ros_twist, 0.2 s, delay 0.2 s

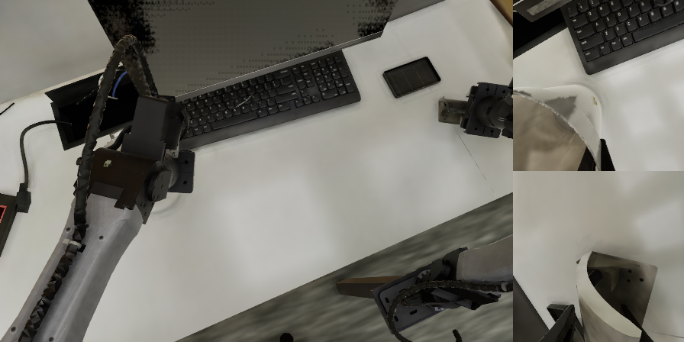R 296 -570 27, 44 -27 -85, -72 46 -52, 42. L 380 54 131, 35 -8 -93, -43 -90 -9, 6. Camera 142 -8 761, 26 -11 -96, -39 -92 0

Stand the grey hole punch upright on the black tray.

right_twist: {linear: {x: 0.000, y: 0.000, z: 0.000}, angular: {x: 0.00, y: 0.00, z: 0.00}}
right_gripper: {position: 0.028}
left_twist: {linear: {x: -0.012, y: 0.028, z: 0.056}, angular: {x: 0.00, y: 0.00, z: 0.00}}
left_gripper: {position: 0.000}
